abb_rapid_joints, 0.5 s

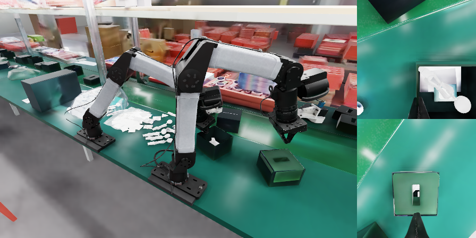R joints -52 92 79 -60 0 0, 218 -510 159, 18 -24 -95, -79 -61 0, 0. L joints -66 128 106 -50 -17 -44, 246 -211 66, 38 -14 -92, -34 -94 1, 2. Camera -393 -500 545, 71 48 -52, 55 -83 -1
T_ROB_R: MoveAbsJ [-51.7,92.3,79.4,-60.0,0.3,-0.1], vmax, fine, tool0;
T_ROB_R: g_MoveTo 0.0;
T_ROB_L: MoveAbsJ [-66.4,128.4,105.7,-50.4,-16.5,-44.4], vmax, fine, tool0;
T_ROB_L: g_MoveTo 2.2;

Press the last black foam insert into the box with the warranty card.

T_ROB_R: MoveAbsJ [-42.5,90.9,77.3,-60.2,1.3,10.7], vmax, fine, tool0;
T_ROB_L: MoveAbsJ [-66.5,126.5,105.0,-49.7,-16.7,-44.4], vmax, fine, tool0;
T_ROB_L: g_MoveTo 40.5;
